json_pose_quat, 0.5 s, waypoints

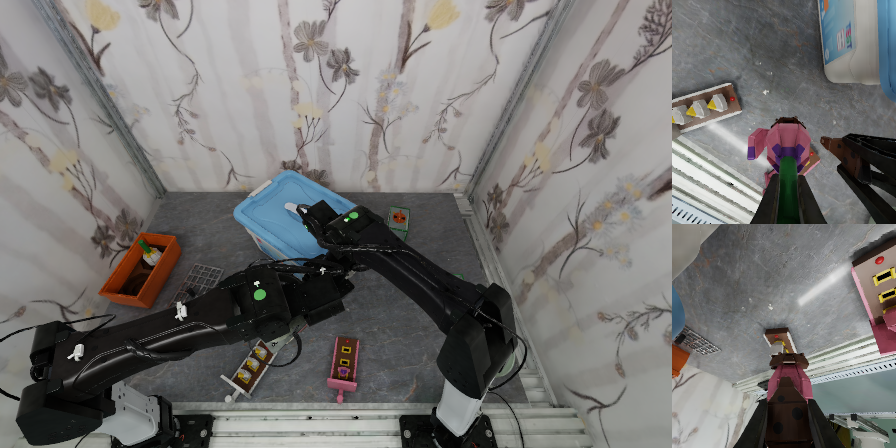R 231 -16 189, -17 40 -90, -72 -68 -16, 28. L 179 30 212, 38 3 -92, 64 -73 24, 14. Camera -57 -60 803, 63 -1 -77, 0 -100 1
{"right": {"position": [0.231, -0.016, 0.189], "rotation": [0.156, -0.902, 0.370, 0.158], "gripper": 0.028}, "left": {"position": [0.179, 0.030, 0.212], "rotation": [0.057, 0.911, 0.363, 0.188], "gripper": 0.014}}

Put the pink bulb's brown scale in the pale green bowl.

{"right": {"position": [0.229, -0.017, 0.189], "rotation": [0.155, -0.903, 0.365, 0.167], "gripper": 0.025}, "left": {"position": [0.180, 0.027, 0.214], "rotation": [0.065, 0.909, 0.365, 0.189], "gripper": 0.000}}
